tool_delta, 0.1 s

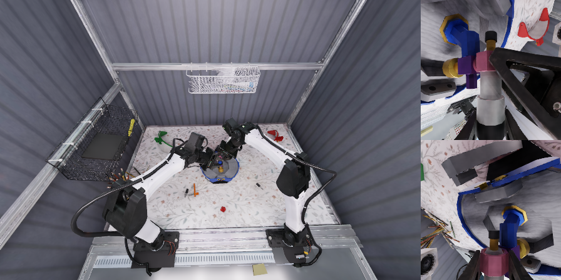R 49 649 415, -47 88 -4, 83 42 -36, 31. L 44 615 365, 78 61 15, 42 -68 60, 27. Camera 792, -1 77 64, 100 1 0

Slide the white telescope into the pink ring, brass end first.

R500500500500500500491 L504501501501500499488
